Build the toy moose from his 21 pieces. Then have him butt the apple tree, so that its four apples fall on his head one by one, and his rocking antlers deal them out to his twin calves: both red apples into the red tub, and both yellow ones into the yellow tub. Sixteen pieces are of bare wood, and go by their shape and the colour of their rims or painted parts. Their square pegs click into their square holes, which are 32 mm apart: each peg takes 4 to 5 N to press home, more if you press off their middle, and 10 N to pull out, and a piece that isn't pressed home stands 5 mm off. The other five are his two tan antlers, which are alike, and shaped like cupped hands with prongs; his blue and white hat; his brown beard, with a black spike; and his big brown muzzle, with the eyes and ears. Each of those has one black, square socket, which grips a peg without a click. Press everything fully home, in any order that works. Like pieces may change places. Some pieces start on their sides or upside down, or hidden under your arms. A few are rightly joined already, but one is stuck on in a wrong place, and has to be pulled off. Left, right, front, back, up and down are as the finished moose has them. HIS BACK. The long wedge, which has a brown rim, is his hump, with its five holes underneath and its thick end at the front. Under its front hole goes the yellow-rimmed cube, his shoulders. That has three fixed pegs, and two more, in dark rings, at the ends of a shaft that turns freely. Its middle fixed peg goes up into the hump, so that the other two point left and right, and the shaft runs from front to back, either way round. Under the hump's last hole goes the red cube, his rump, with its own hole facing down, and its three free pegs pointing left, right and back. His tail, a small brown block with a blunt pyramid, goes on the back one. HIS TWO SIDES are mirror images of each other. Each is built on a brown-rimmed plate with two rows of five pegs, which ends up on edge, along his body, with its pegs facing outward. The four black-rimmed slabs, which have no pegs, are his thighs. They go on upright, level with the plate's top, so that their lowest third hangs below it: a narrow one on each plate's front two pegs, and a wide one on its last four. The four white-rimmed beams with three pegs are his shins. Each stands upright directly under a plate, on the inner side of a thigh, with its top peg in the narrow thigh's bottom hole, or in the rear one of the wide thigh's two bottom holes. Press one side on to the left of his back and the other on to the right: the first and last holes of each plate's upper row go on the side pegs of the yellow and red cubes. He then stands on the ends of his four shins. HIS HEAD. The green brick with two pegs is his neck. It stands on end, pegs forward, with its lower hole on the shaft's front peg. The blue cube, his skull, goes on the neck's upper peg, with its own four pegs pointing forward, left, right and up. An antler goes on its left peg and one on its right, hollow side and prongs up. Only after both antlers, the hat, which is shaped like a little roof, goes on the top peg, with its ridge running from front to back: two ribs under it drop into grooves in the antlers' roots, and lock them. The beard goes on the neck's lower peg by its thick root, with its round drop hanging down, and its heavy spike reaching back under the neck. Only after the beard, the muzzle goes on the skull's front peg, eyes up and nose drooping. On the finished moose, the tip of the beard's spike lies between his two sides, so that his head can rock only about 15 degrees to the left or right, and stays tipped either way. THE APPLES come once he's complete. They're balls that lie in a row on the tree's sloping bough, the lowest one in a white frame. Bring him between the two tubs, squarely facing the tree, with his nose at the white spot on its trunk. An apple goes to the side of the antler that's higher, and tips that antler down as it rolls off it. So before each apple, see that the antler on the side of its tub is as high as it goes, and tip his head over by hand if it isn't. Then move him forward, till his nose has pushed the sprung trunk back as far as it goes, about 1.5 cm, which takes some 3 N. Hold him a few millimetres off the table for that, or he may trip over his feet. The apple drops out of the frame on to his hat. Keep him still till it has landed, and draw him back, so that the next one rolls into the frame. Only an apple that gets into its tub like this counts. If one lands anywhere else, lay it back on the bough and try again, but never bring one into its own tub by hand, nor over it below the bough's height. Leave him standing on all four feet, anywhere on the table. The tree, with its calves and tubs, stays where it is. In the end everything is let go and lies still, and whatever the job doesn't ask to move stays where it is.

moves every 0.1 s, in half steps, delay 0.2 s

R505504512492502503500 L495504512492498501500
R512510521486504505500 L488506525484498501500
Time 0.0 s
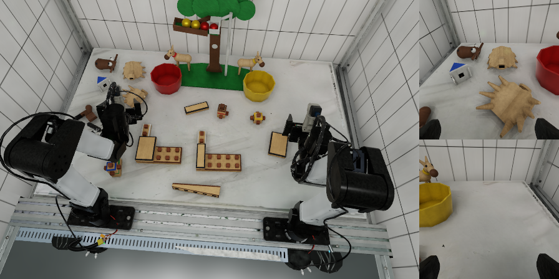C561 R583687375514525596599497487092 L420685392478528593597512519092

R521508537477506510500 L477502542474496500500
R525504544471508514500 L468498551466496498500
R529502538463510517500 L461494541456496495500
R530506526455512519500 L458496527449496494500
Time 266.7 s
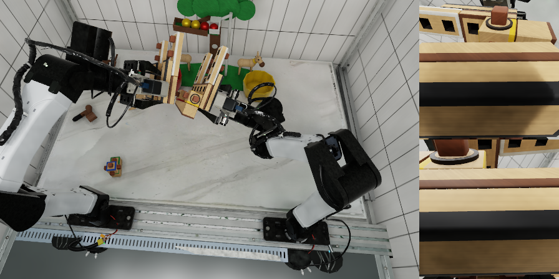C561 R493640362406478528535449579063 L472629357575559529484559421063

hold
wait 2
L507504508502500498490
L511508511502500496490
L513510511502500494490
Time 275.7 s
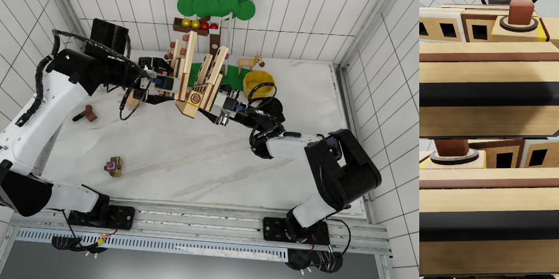C561 R493640362406479528535451580063 L479633362577559525481558421063

R493482480512492503490 L499512518498494504490
R493484484512494503490 L507508514496498494490
R495484488510496503490 L515506511491502485490
R495486488510496501490 L517506511491504481490
R495486486510496501490 L517506511493506480490
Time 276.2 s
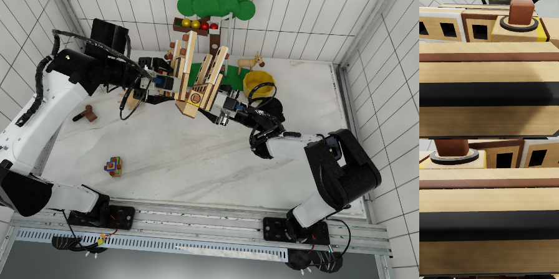C561 R493640362406478528535451580063 L479633362578558524482557420063

R493486486508496501490 L517500511499506482490
R493486486508494501490 L517498511503508484490
R493486486508494501490 L517494511509510487490
R493486484508494501490 L517492511513512489490
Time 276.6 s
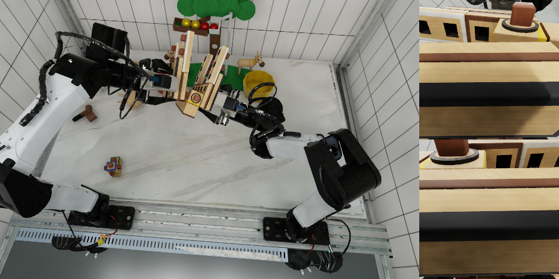C561 R493640362406478528535451580063 L480634362583552521485556419063

R491486485508494501490 L515492513516510493490
R491488485508494501490 L513492513518510495490
R493486486508494501490 L511496509510508495490
R491484485510494503490 L512500503502508494490
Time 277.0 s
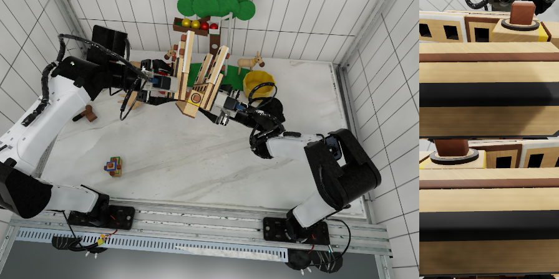C561 R493640362407478528535451579063 L481634362584550521485558420063

R488480479510492503490 L508514501494510506490
R488476475512490503490 L504530502489512519490
R488476475512490503490 L510524495485520519490
R488474475512490505490 L513516491485524515490
R488474475514490505490 L511518491487524515490
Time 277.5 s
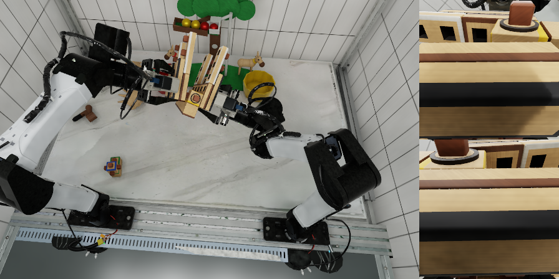C561 R493640362406479528535452580063 L481635362582555515478555419063

R490474475514490503490 L510520493487522515490
R490474475514490503490 L512516499491520515490
R490474475516492503490 L515512507495520512490
R490464479517494507490 L522512492492518505490
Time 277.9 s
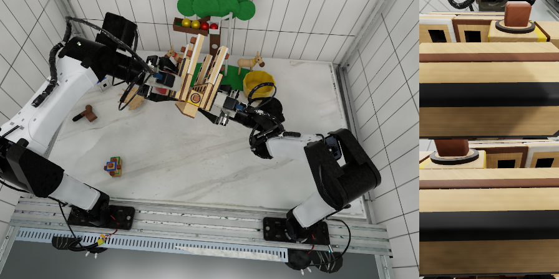C561 R493640362406479528535452580063 L482635362579561507468551420063

R489454483519498509490 L532514478488516499490
R484434471525494514490 L542520469485518493490
R479414461531490518490 L551526462479522491490
R481406457534490520490 L549528460479520487490
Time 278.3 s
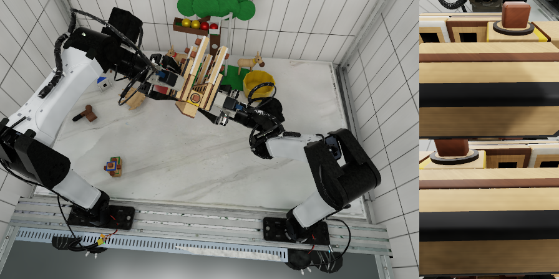C561 R493640362406478528535452580063 L483635361577564503464549421063

R478400451536492523490 L551532456477520486490
R478390449538490523490 L559530454475522490490
R478380447542490521490 L567528455475526494490
R480380451542490523490 L569528461473532492490
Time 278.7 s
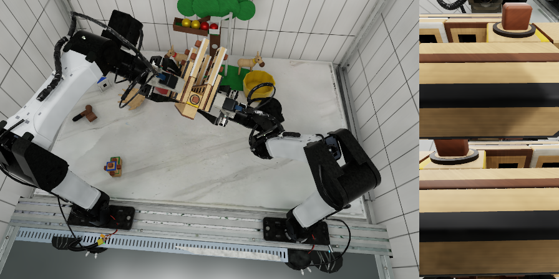C561 R492641361406479526534451581063 L483636361578563505465549420063

R479380453544488523490 L569528463471536492490
R479388455540488525490 L563532461471532488490
R476396452540486525490 L555534456473528484490
R474390446542484525490 L556536450473526484490
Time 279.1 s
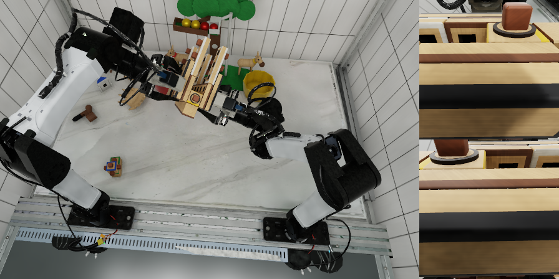C561 R493640362407478529536452580063 L484635362577564503463548421063

R474382442544486523490 L560534447473526486490
R483402457534490520490 L547520460479522489490
R488426471525494514490 L534512473485516491490
R490438479521496511490 L528508478487514493490
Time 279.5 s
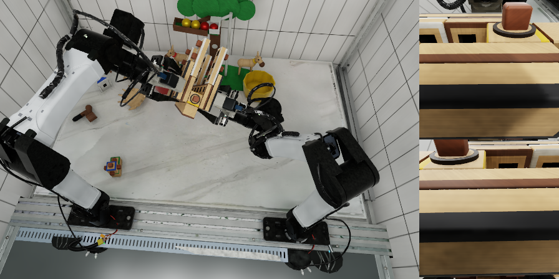C561 R493641362406479528535452580063 L483636362577564504464549420063

R495454484517498509490 L519502485492510495490
R499468490512500505490 L511498489494506496490
R502478496508502503490 L506494494496504496490
R504486500506502502490 L502492496498502498490
R504492502504504500490 L498490498500502498490
R506498504502504500490 L496488500500500498490
R508502505500504498490 L492488503502498500490
R509504507 L492486503
R508498503 L494488500500500498490
R506494502504502500490 L498490498
R506490500 L500490496498504498490
R506490500 L500490496
R506490500 L498490496
R506490500 L498490496
R506490500 L498490498
R506490500 L498490498
R506492500 L498490498
R504494500 L498492498
R504494502 L498494498
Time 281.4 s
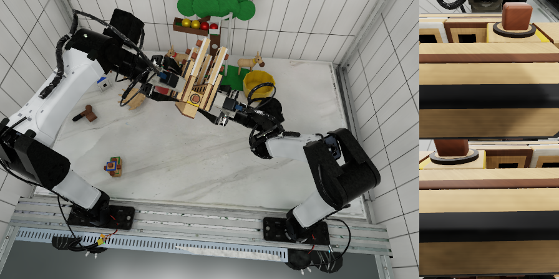C561 R493641362406479528535451580063 L483636362577563504464549421063

R504496502 L498494498
R504496502 L498494498
R504496502 L498494498
R504496502 L498494498
R504496502 L496494498
R504496502 L498496498
R504498502 L500496496
R504498502 L500498496
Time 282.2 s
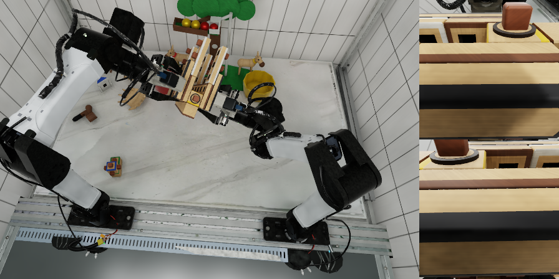C561 R493640362406479528535451580063 L483635361577564503463549421063

L498496496
L500498496
R502498500502500502530 L500498496
R502498500502500502530 L498498496
R500498500502500502525 L500496496
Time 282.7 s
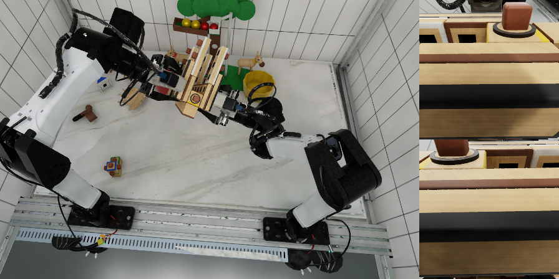C561 R493639361406477526534449579078 L483636361577564503463548421063

R499518512490504499500 L502488496502502494490
R499518514490504499500 L500490498
R501518516490506499500 L500490498
R501518516490506499500 L500490498
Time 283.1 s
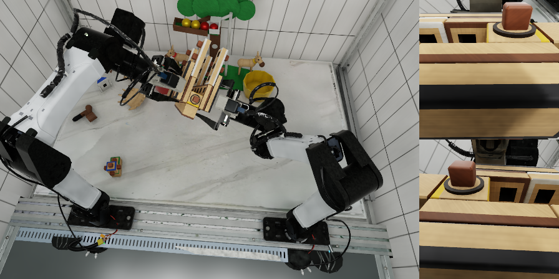C561 R493637360406476524534447578091 L483636361576564503463547420063

R501518516490504499500 L500490498
R501518516490506499500 L500490498
R499518516490504499500 L502490498
R499518514490504499500 L500490498
R521524509490504499500 L500492498
R542532503488506497500 L500492498
R560534494482506499500 L500492498
R567538489472506500500 L500492498
R545526491448510504484 L496496496490490497490
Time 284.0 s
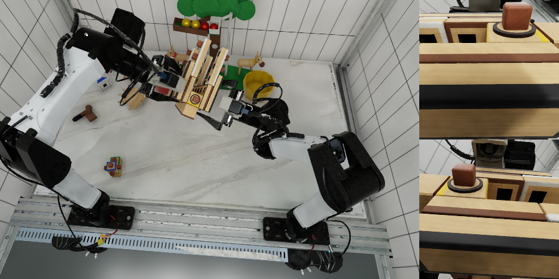C561 R498636358406474525535444575091 L483636361577564502463548420063

R526514496428514509484 L493500492477480494490
R512522503421516510486 L489504485459464491490
R506552524414520506494 L488498479449454488490
R503574536412520504490 L488496477441444484490
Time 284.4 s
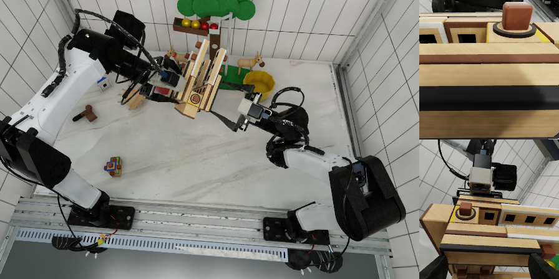C561 R506627351409470528540450577074 L482639360577564501469538413063

R505592544412522500493 L490492479437438483490
R507596544414522500492 L493492482434436479490
R507596540416524498495 L497492488432434479490
R509598537418524498500 L504498500432434477490
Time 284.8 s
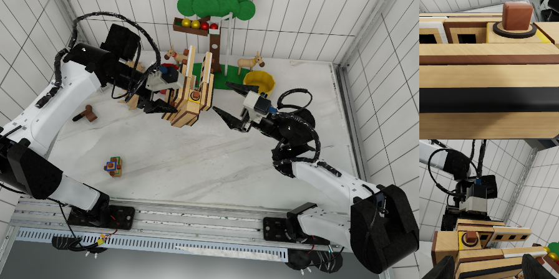C561 R507623349412470537546468583062 L479643356577564503498507400063

R513604537418524498500 L513502507430434475490
R513610537420526498500 L524506520430436473490
R513614537420526498500 L532506528432436473490
R511618539419526496500 L545506539434438471490
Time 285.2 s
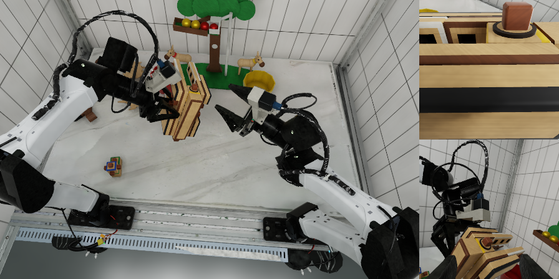C561 R509622347416473548552486584060 L479649356579562506532468411063

R513618541421526496500 L553508544436440471490
R513620545423528496500 L561512546436442469490
R513614543425528495500 L564518549434442469490
R513610541430530497500 L560516546438446470490
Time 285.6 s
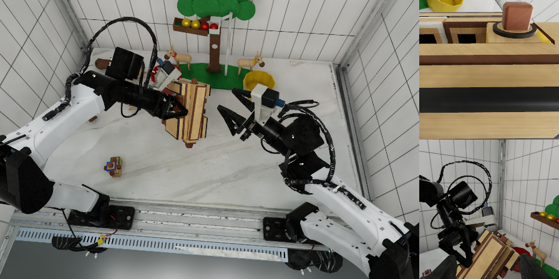C561 R511626348421482559559507581060 L485656360582557509553432449063

R513602539432530497500 L553510544444450472490
R508604556426540501500 L545494539460460475490
R503608574418550504500 L539486533474468478490
R494610587424550502500 L528478526491480483490
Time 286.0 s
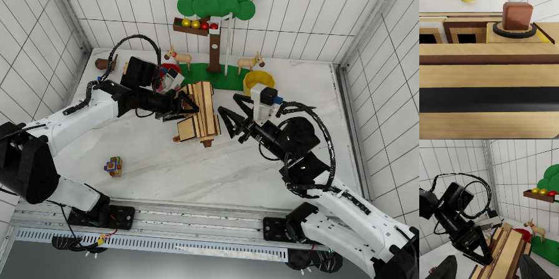C561 R511631349427491567564523573060 L490662364583555511556418484063

R491618593432548497500 L522474522501488486490
R494612581447536492500 L517476519507494489490
R495596565461526493500 L515478517511498491490
R501570542473518494500 L515480515513498491490
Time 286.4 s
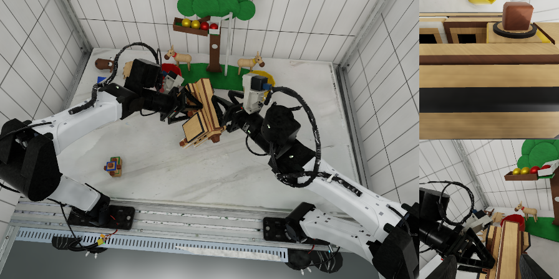C561 R507638360438507579573541554060 L492662365584552513553415497063

R504560530477516494500 L515480515514500493490
R508552522481514493500 L515480515514500493490
R507550520481512493500 L515480513514500493490
R507554518481512493500 L515478513514500493490
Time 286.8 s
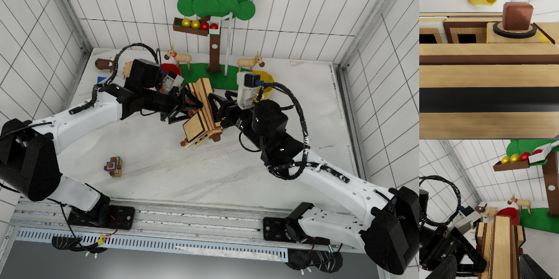C561 R506640363441510580575543550060 L492662365584552514553415498063

R507556518481512493500 L515478513514500493490
R507556518481512493500 L513478513516502493490
R507556518481512491500 L513478513516502493490
R507558518479512491500 L515478513516502493490
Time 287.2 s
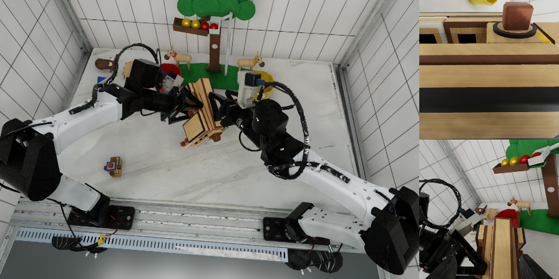C561 R507640363441509580575543550060 L492662365584552514553415499063

R507558518479510491500 L513478513516502493490
R505558518479510491500 L513478513516502493490
R505560516479510491500 L513478513516502493490
R503560514479510491500 L513478513516502493490
R505562516479510491500 L513478513516502493490
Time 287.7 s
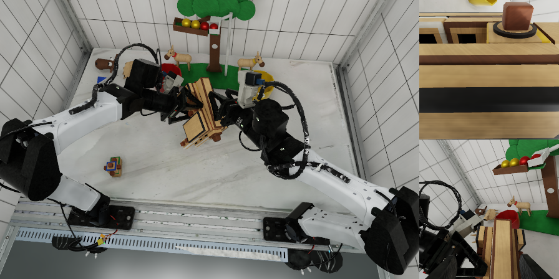C561 R507639363441509580575543550060 L492662365584552514553415499063

R507562516479510491500 L513480513514502493490
R505562516479510491500 L511484511512502495490
R505562516479510491500 L509488507510500497490
R505562516479510491500 L506492506506500498490
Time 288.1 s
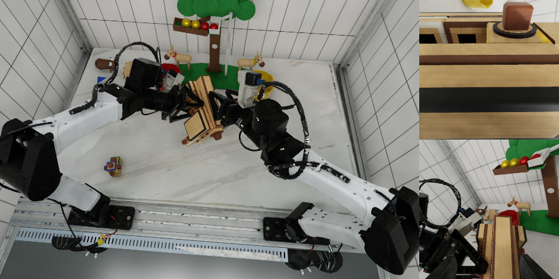C561 R507639363441509580575544550060 L493661367585550515551414495063

R505562516479510491500 L504492504506500498490
R507562516479510491500 L502492506
R507556514481510491500 L502494506
R507542508485508493500 L502494504
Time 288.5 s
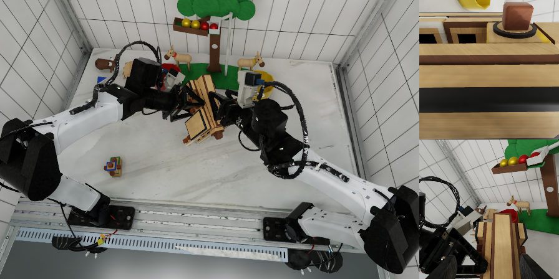C561 R506642364442511581576545548060 L493660367586549515551414494063

R506530506489506493500 L502494504
R504530504489504493500 L502494504
R504530504491504493500 L502494504
R504528504492504495500 L502494504
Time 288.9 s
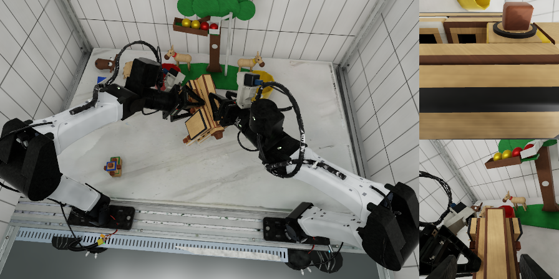C561 R507643365444513582577545545060 L493660367586549515551414494063

R504526504492504495500 L502494504
R504526504492504495500 L500496502
R502526504492502495500
R504526504492502495500
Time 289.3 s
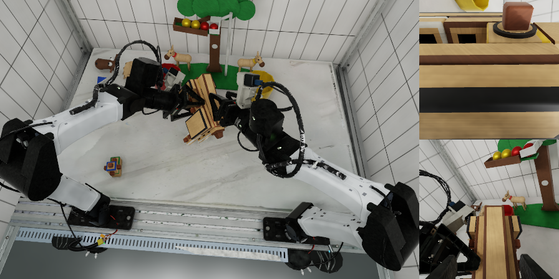C561 R507643365444514582577545545060 L494660367586549516550414493063

R502526504492502495500
R502526502492502495500
R500526502492502495500
R500526502492502495500
R502526502492502495500
R502526504492502495500
R502526504492502495500
R491538519491500493500
R480546532491500491500
R480544532491498491500
R482530531496498494500
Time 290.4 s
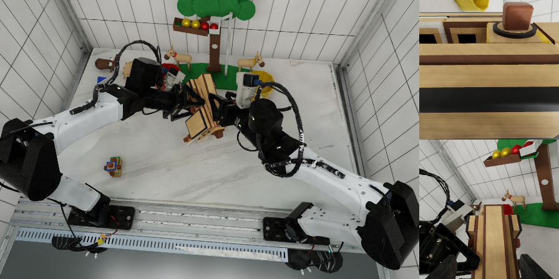C561 R506646367445517582578544544060 L493660367586549516550414493063

R484514527500498496500
R484510525
R484512521
R487512519
